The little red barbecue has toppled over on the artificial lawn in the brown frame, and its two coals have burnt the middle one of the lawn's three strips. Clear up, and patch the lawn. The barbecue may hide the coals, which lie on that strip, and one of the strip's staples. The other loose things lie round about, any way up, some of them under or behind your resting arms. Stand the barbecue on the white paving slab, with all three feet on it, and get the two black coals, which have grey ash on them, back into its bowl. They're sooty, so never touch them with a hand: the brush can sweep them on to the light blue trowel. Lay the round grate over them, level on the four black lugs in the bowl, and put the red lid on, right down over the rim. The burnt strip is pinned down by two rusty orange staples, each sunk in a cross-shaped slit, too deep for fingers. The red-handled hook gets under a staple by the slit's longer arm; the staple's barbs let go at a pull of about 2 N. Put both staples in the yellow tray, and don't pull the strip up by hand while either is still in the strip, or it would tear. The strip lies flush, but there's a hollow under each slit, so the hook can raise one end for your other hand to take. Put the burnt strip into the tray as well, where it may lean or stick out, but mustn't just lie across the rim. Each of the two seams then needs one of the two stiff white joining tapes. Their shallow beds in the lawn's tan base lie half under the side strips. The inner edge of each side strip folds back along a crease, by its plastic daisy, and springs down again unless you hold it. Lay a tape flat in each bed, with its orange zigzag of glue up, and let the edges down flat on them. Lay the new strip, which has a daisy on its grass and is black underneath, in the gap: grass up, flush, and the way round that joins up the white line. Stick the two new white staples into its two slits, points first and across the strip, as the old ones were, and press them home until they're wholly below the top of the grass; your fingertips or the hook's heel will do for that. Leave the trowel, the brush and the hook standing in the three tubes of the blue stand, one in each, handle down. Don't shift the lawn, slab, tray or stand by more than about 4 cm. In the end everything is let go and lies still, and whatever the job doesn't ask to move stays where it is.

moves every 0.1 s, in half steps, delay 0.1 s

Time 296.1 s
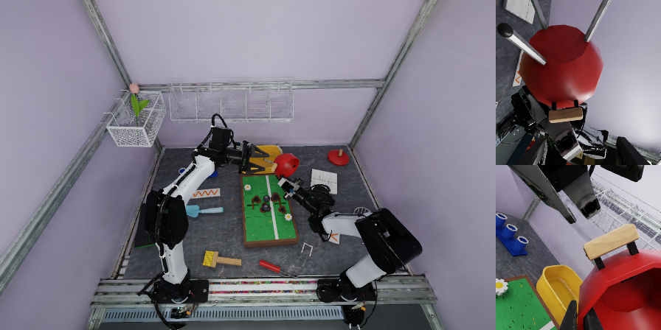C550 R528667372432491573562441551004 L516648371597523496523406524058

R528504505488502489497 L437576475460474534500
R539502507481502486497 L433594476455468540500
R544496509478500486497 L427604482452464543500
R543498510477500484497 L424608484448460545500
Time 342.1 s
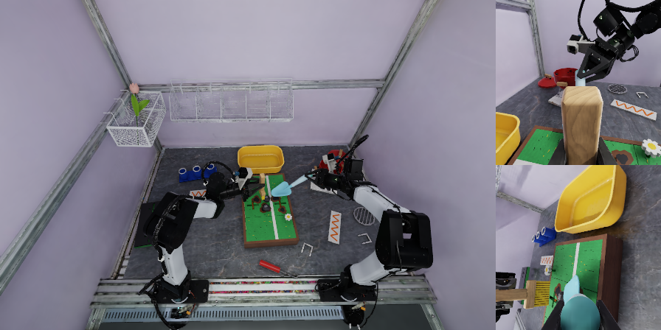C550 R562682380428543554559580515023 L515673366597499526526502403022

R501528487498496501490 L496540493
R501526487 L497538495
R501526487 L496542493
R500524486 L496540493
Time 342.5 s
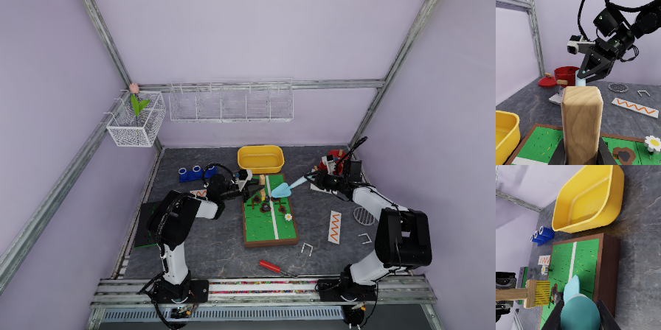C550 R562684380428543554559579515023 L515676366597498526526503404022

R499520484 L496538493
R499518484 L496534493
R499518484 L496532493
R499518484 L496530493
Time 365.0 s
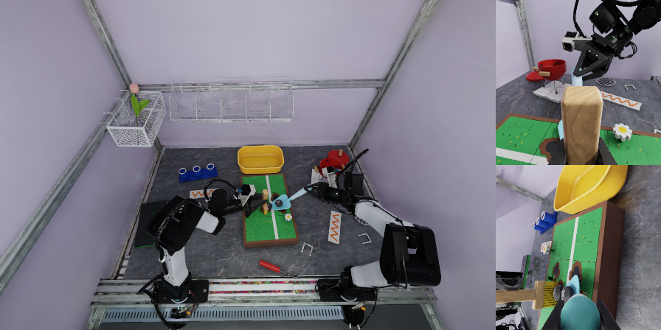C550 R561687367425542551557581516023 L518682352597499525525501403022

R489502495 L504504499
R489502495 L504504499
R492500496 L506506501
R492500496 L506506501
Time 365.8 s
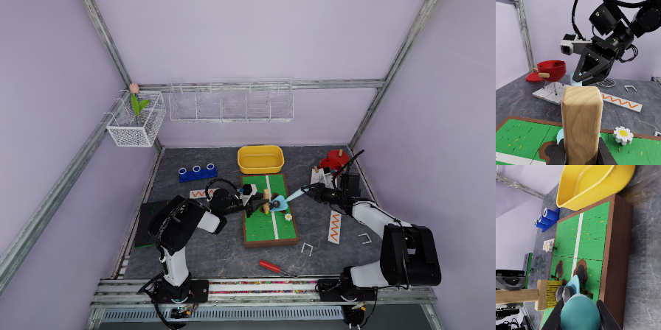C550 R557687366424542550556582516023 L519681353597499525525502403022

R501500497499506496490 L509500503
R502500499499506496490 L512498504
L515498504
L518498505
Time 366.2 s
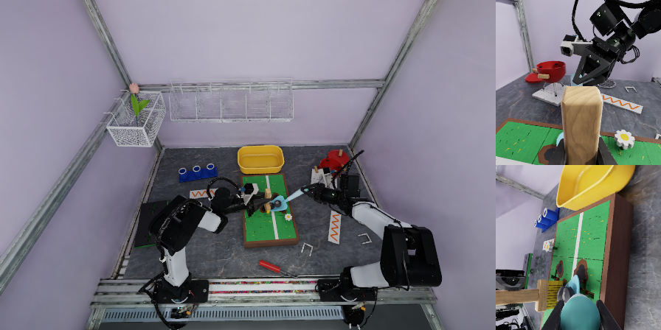C550 R557687366424542550556582515023 L521681353597499525525502403022

L515500504
L513504505
L508506504
L504508502
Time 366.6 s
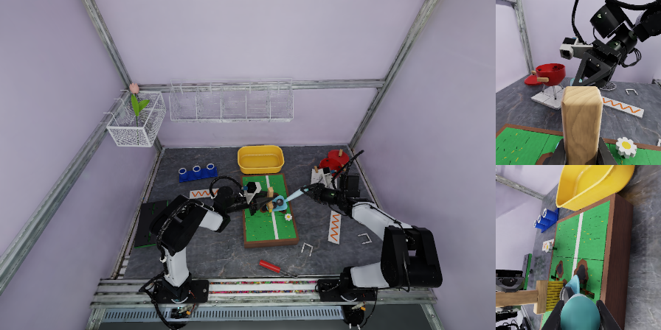C550 R557687366425543551556581515023 L523679354597499525525502403022

L503506501
R504502499 L502506499
L502506499
L500506500
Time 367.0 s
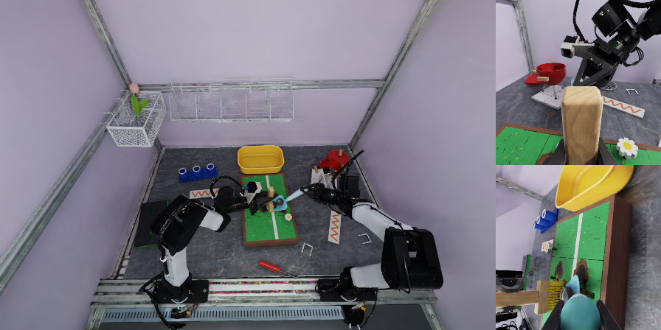C550 R557687366426543551557581515023 L524680354597499525525501403022

L500506500
L500504500
L500506500
L500504500
L500504500
L500504500
L500504500
L492498498
L482492495
L476474492
L471454489
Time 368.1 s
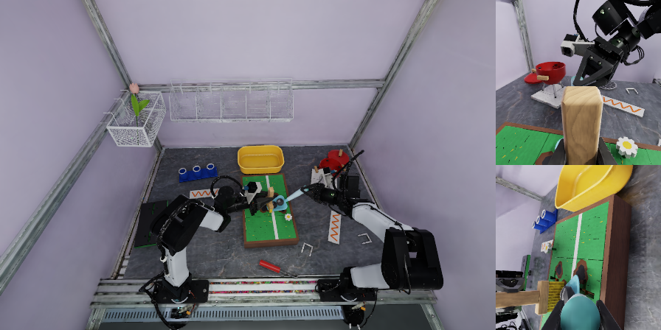C550 R557687366426543552557581514023 L523680354597500526526501403022

L464432486
L464426483
L454438478
L443452476494502502490
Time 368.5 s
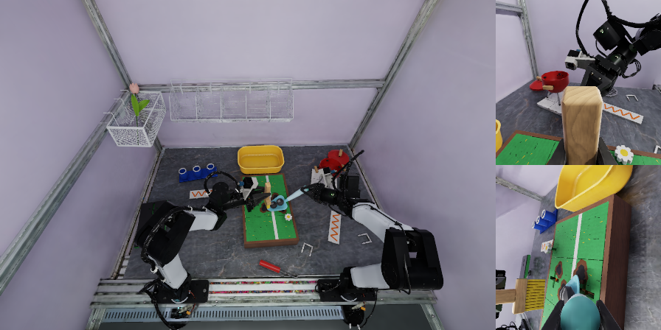C550 R557687366426543552557581514023 L519669353596498527527503404022

R500494500498498504490 L432464474492502503490
R499486498498498508490 L431474469492504503490
R499486498498498508490 L452490472492506503490
R497470499496498515490 L460496474492506503490
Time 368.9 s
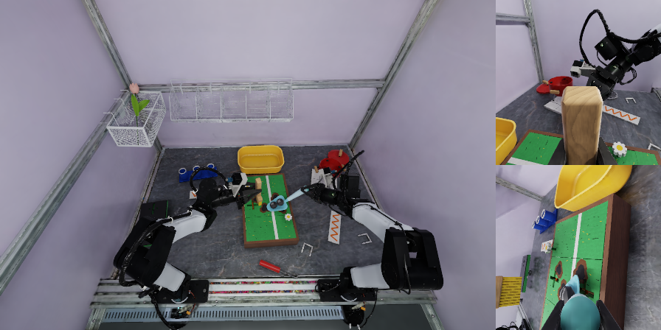C550 R557687366426543552557581514023 L510661352596498528528504404022

R496454501496498522490 L465498473492506503490
R494452502497498521490 L470498477494504502490
R491440504501496523490 L477494480
R489432505502494525490 L485498481
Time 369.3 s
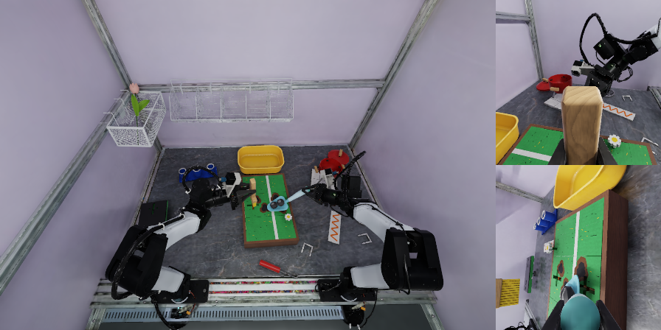C550 R558687365425543551554584508023 L505660350596499528528502404022

R490430507504494524490 L484502484
R491432508506494523490 L484500484
R490432510507494522490 L487498485
R490432510507494522490 L488500486
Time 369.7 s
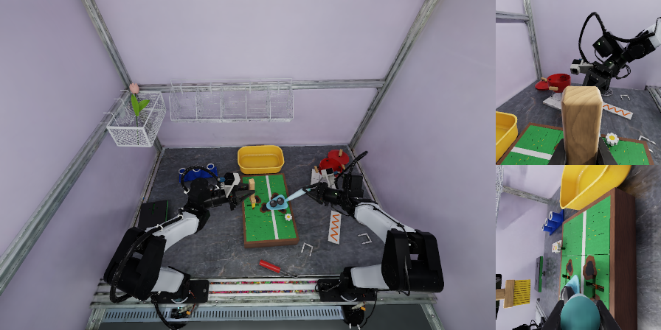C550 R558685364423540550549587505023 L504660350596499527527502404022

R490428510509494520490 L489500488
R491430511511494517490 L489500488
R492430513513494515490 L490500490
R492434513513494515490 L490500490
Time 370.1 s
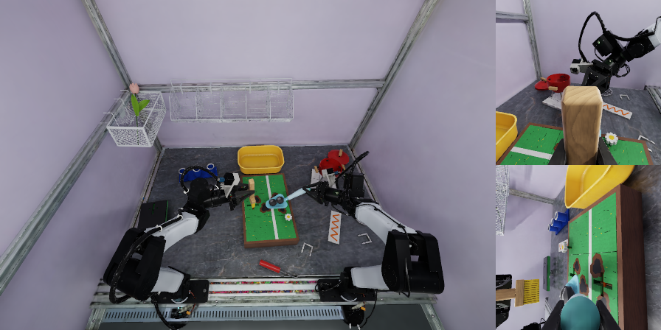C550 R557683364421538549544590503023 L504660350596500527527502404022

R493440512513494513490 L490500490
R493442512515494512490 L492500488
R493444512515494512490 L490500490
R493444512515494512490 L493498490
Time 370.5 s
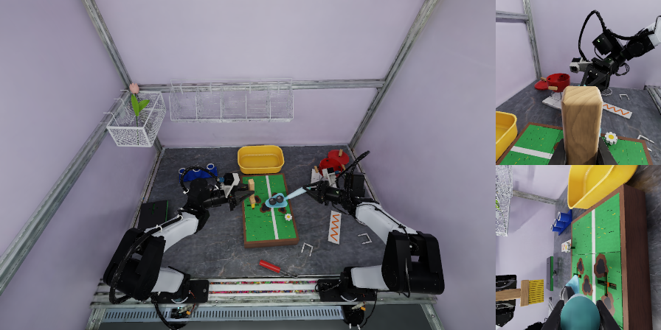C550 R557682364421536549543590502023 L504660349596500527527502404022

R493446512516494509490 L493498490
R493446512516494509490 L494498492
R493448512516494509490 L494498492
R493448512516494509490 L494500492
R493448512516494509490 L494500492
R493448512516494509490 L494500492
R493448512516494509490 L494500492
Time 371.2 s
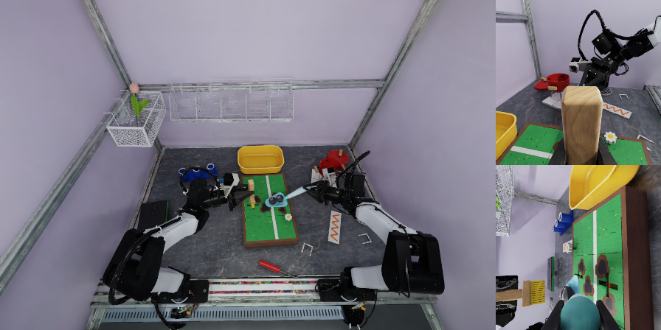C550 R557681364420535549542591502023 L504660349596500526526502404022

R495452511513496508490 L494498492
R496460508512496507490 L496498493
R496462508511496505490 L498498497
R497464507511496505490
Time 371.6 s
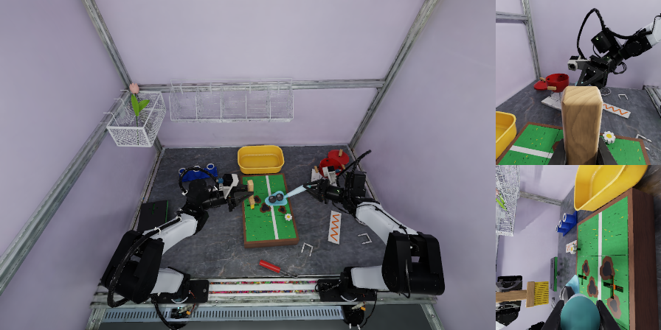C550 R557679365420534549541591504023 L503660348597499526526502403022

R497464507511496505490
R497466507511496505490
R496466508511496505490
R496466508509496506490
R496466508509496506490
R496466508511496505490
R496468508511496505490
R496466508511496505490
R496468508511496505490
R497468507508496504490
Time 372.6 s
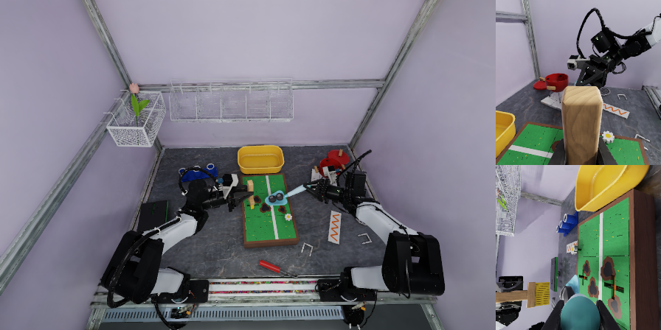C550 R557679365420533550540591505023 L503660348597499526526501403022

R497468507508496504490
R497468507508496504490
R496470505508496504490
R496472505508496504490
R496474505508496504490
R497478502505496504490
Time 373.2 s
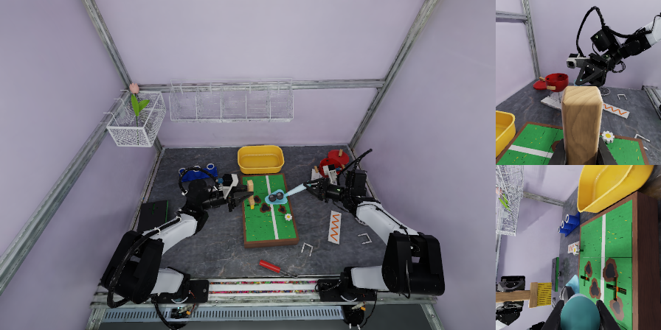C550 R557677365419532549540591506023 L503660348597499526526501403022

R498478504505498504490
R498480504507498503490
R498480504505498504490
R498480504505498504490
R498480504505498504490
R498480504507498503490
R498480504507498503490
R498482504507498503490
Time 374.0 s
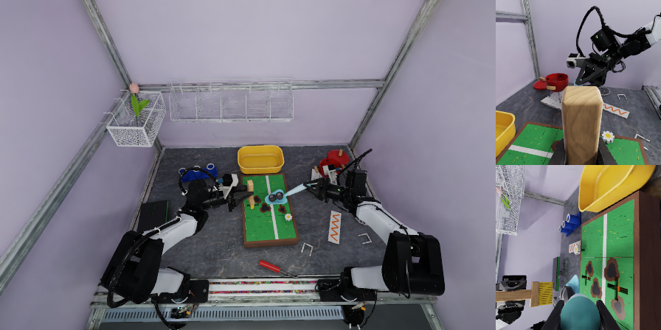C550 R557677365419532549539592506023 L503660348597499526526501403022

R498482504507498503490
R498482504506498501490
R498484504
R498484504
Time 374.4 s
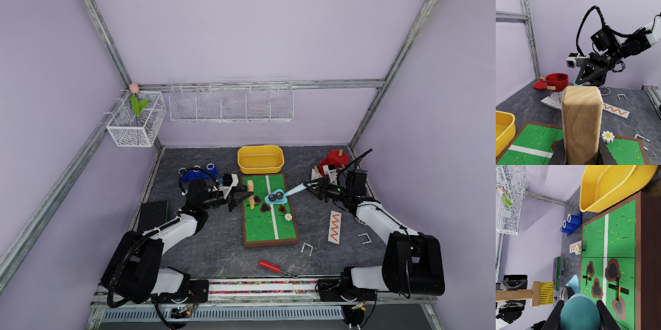C550 R557676365419531549539592507023 L503660348597499526526501403022

R499486503
R499488503
R499488503
R507488503504504502490 L494506502501498504490
R514486503504508502490 L489510502502494506490
R531486503504518502490 L478524503504486517490
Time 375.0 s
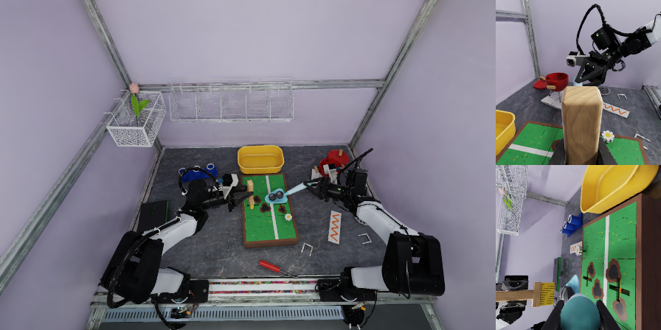C550 R557675366419531550539592507023 L503660348596500526526501404022

R543490502503526501490 L469536504507480524490
R553500503500534500490 L461548510508476533490
R557504505497536499490 L457558515509474538490
R558504507497538499490 L455568516506476544490
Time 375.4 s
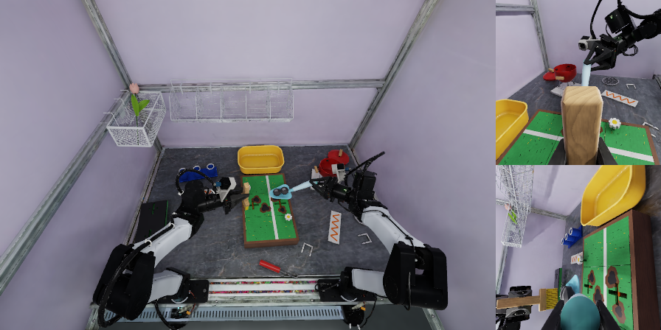C550 R563672366425529560539592505023 L498663348594508534534508406022

R561502507498540501490 L454574514504476548490
R561504507498540501490 L452574511504480553490
R562504509498540501490 L450568512505484554490
R563502511498540501490 L449560513505488557490
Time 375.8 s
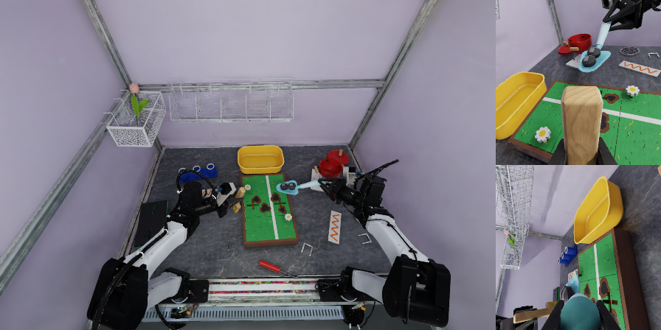C550 R572671366437529572540592498023 L491672349585527545541518411022

R563502508500542500490 L450552515506492559490
R565502507500542500490 L452548511506496559490
R565504507500542500490 L450550508504500560490
R566502508500542500490 L448552506501504562490
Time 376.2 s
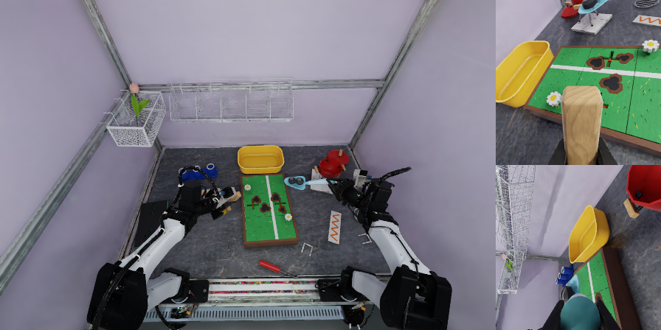C550 R581670366452529583539592491023 L484680350573547549539530413022

R566504508498542501490 L450552508498508562490
R568502507498542501490 L451556506495512561490
R569502506500542500490 L450558505492514559490
R569502506500542500490 L451556502490518557490
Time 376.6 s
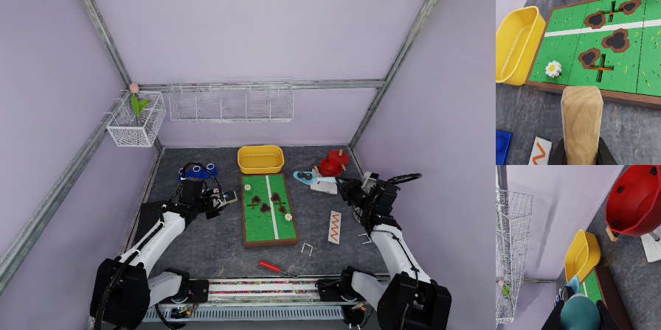C550 R589669367468529590536592483023 L477687351559566547526539412022

R568504504500542500490 L451552502489520556490
R570502503500544500490 L452550501488524554490
R572500502502544499490 L451550499485526553490
R572498502503544501490 L453548498483528553490
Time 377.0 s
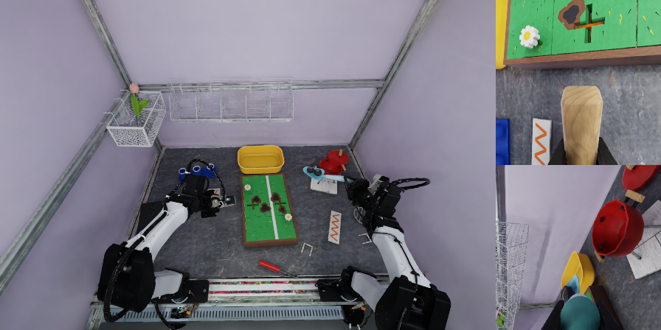C550 R598668367484530594533591476023 L471694352544581539508539408022

R574498503503544501490 L452546496482530551490
R573498501503544501490 L452546494480532550490
R573496501503544501490 L452546494477534547490
R570494503504542499490 L453544491474536544490
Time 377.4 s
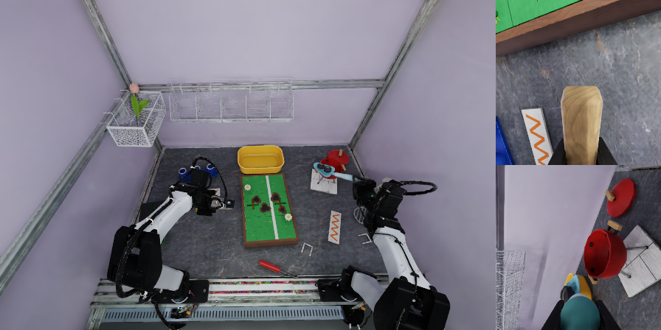C550 R607668367502530595528591470023 L465701352528592528487532406022

R565492504504540499490 L456542491475536541490
R551490504503530498490 L465530488480528531490
R545490506503526498490 L469526487479524526490
R541486506506524498490 L472524487480522523490
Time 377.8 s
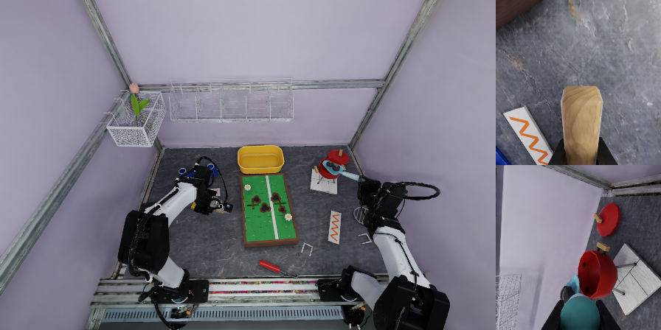C550 R614669367515531594523591466023 L459706353515597517469521407022

R536484507506520498490 L476522490480520521490
R532482508508518497490 L478522489481518518490
R527480508508514497490 L478520486480518516490
R524480508508512497490 L479518487481516515490
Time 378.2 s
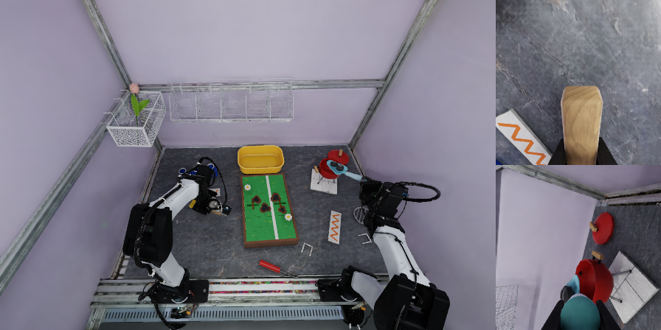C550 R616669367522532592521591464023 L457708353508599512459514410022

R520480508508510497490 L479518487481516515490
R518480509508510497490 L481518486481514515490
R516480509508508497490 L484516487482512512490
R514480510508508497490 L487514487483510511490
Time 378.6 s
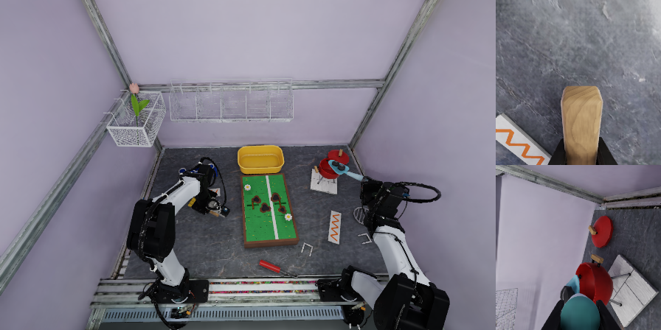C550 R618669367523532592520591463023 L455710354503600507453508412022

R514480510508506497490 L490512485484506508490
R513480508506506498490 L492510484486504507490
R513480508506506498490 L493508486487504506490
R511482509506506498490 L493508486487504506490
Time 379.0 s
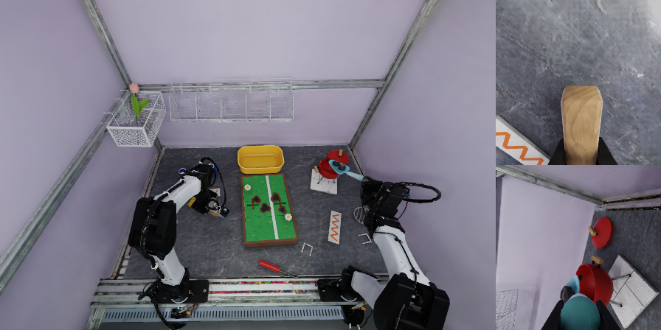C550 R618669367524531592520591464023 L454710354501600506451506413022

R511484509506506498490 L495508486488502503490
R513486508506506498490 L495508486488502503490
R513486508505506497490 L495508486488502503490
R511486509505506497490 L495508486488502503490
R511486509505506497490 L495508486488502503490
R513486508505506497490 L495508486488502503490
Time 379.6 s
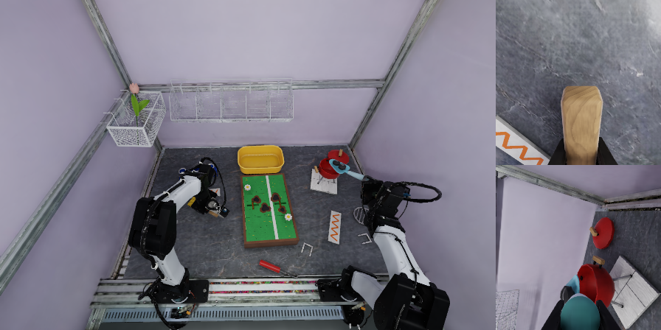C550 R618668367524531592520591464023 L454710354501600506451505413022

R513486508506506498490 L495508486488502503490
R513484508506506498490 L496504491492502503490
R510486508506504498490 L497502492
R510486508506504498490 L498500497
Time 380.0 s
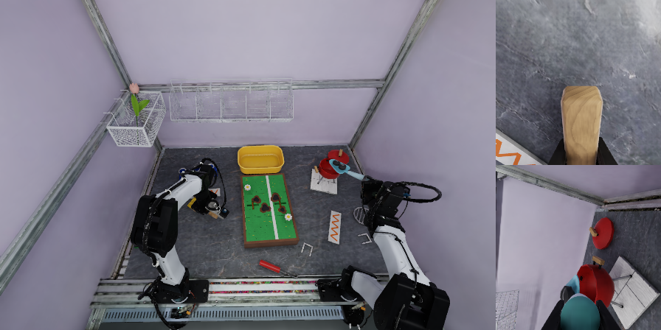C550 R618669367524531592520591464023 L453711352500600501450501414022

R510486508506504498490
R510484508505506497490
R512494507498508494490
R513502505489508491490
R512512504479508487490
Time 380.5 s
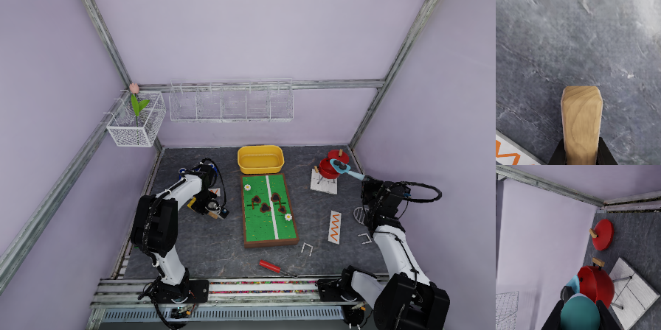C550 R619668367526531591520591463023 L453711352500600501450501414022

R508520502472508483490
R504524502470506484490
R502524503470504484490
R502520503470504484490
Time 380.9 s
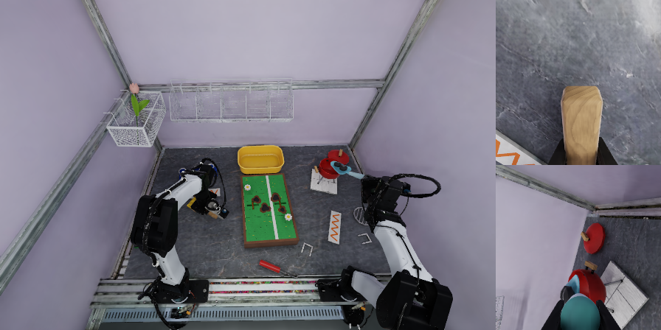C550 R619669368529538588524586454023 L453711352499600501450500414022

R499516503471504486490
R499514503471504486490
R500514500471504486490
R499510503470504484490
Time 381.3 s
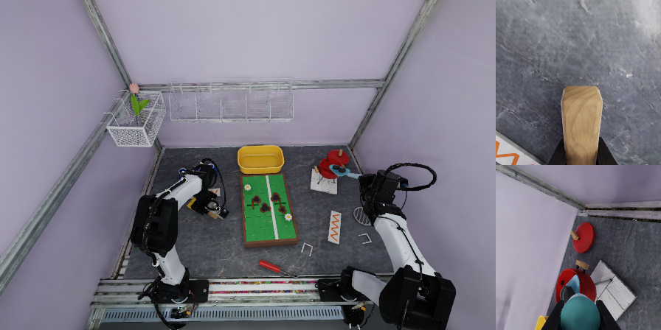C550 R618669369532546583529578445023 L453711352499600500450500414022

R498506504472504483490
R497500507472504483490
R499496506473504485490
R499496506473504485490 L500506500
